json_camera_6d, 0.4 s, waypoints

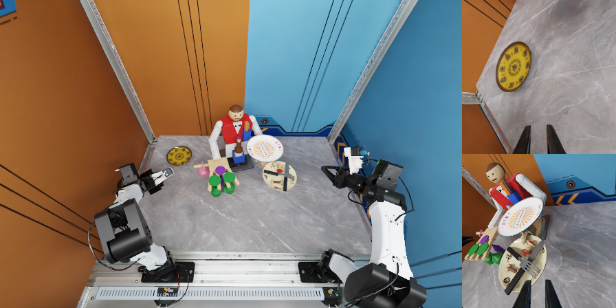R 362 56 725, -56 -36 75, 80 -2 60, 14. L -327 109 912, 30 -15 94, 47 88 0, 17. Camera 885, -1 -64 -77
{"right": {"position": [0.362, 0.056, 0.725], "rotation": [0.198, -0.934, -0.297, 0.802, -0.019, 0.597], "gripper": 0.014}, "left": {"position": [-0.327, 0.109, 0.912], "rotation": [0.833, -0.440, -0.336, 0.466, 0.885, -0.003], "gripper": 0.017}}

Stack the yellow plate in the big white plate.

{"right": {"position": [0.381, 0.087, 0.713], "rotation": [0.020, -0.893, -0.450, 0.822, -0.241, 0.515], "gripper": 0.014}, "left": {"position": [-0.333, 0.088, 0.978], "rotation": [0.970, -0.201, -0.137, 0.219, 0.967, 0.128], "gripper": 0.016}}
